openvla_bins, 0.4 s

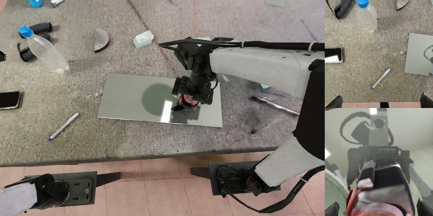R 104 -36 588, -3 36 93, 96 26 -7, 92. L -365 -98 295, -3 -12 99, 100 -3 3, 92. Camera 571, 3 -35 -93

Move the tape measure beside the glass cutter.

128 128 128 128 128 128 212 128 128 128 128 128 128 255
